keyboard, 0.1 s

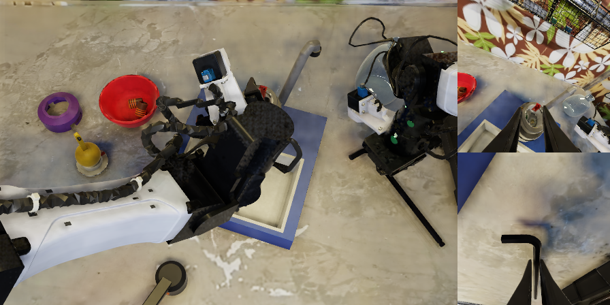R 266 665 335, 2 100 -1, 86 -1 51, 11. L 20 524 391, 5 27 96, 93 -37 5, 31. Camera 696, 0 88 48, 100 0 0

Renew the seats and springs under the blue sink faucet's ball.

R> x11
